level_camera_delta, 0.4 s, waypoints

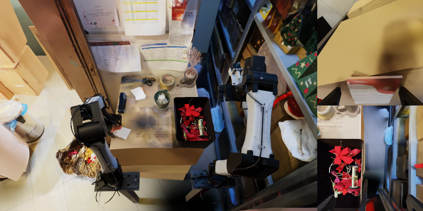R 307 612 457, 0 89 46, 100 -1 2, 95. L -236 906 436, 28 96 -11, 35 0 93, 81. Camera 921, 0 83 55, 100 0 0

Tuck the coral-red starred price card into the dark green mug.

R500500500 L499504503501500501469
